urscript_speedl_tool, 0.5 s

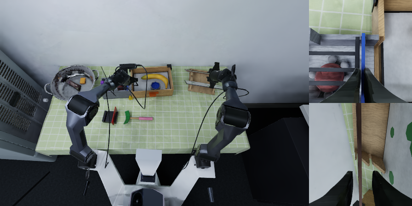R 341 769 589, -5 77 64, -13 63 -77, 21. L -155 831 578, -4 88 47, 100 0 8, 3. Camera 938, 2 89 46, 100 -2 0

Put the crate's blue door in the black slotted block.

speedl(in_tool([0.000, 0.000, 0.000, 0.00, 0.00, 0.00]), a=5) # right
rq_move(203) # right
speedl(in_tool([0.041, -0.001, -0.079, 0.00, -0.02, 0.00]), a=5) # left
rq_move(255) # left
